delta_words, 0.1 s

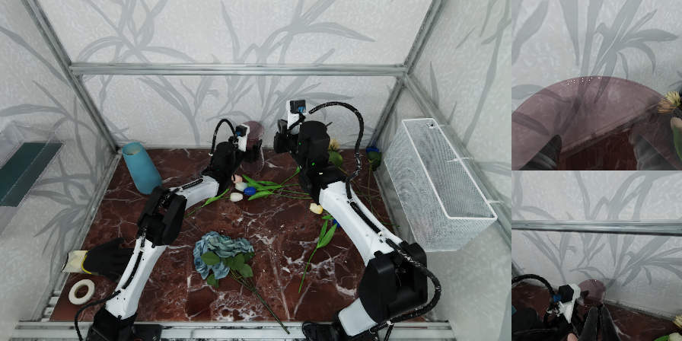R 75 510 598, -33 10 94, 94 8 32, 0. L -15 718 751, 48 2 88, 88 0 -48, 71. Camera 885, 0 77 64, 100 0 0

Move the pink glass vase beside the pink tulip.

R right 0 L left 1 down 4 tipnear 1 close 41
